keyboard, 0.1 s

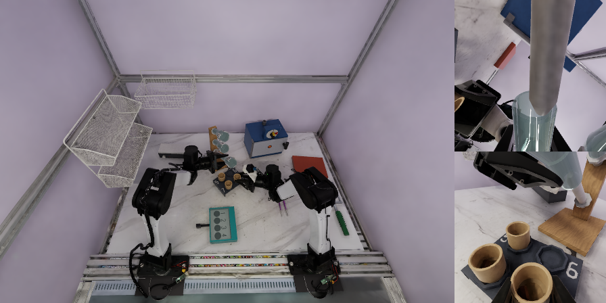R 64 827 496, -92 23 33, 34 0 94, 36. L 1 735 550, 93 15 34, -9 -80 59, 28. Camera 882, 1 78 63, 100 -1 0

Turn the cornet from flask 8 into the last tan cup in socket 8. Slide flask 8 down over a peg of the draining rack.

R> f1 x12 L> x14
